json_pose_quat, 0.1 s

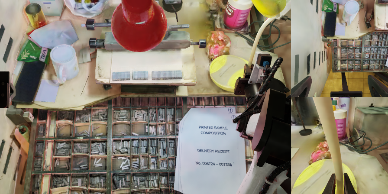R 484 -377 86, 98 -8 -19, -8 -100 0, 14. L 273 271 310, 45 0 -89, 0 -100 0, 94. Camera -36 -48 824, 49 -1 -87, -1 -100 0
{"right": {"position": [0.484, -0.377, 0.086], "rotation": [0.026, 0.772, -0.030, 0.635], "gripper": 0.014}, "left": {"position": [0.273, 0.271, 0.310], "rotation": [0.001, -0.972, 0.002, -0.234], "gripper": 0.094}}

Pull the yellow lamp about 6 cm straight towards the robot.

{"right": {"position": [0.481, -0.377, 0.077], "rotation": [0.023, 0.783, -0.033, 0.621], "gripper": 0.000}}
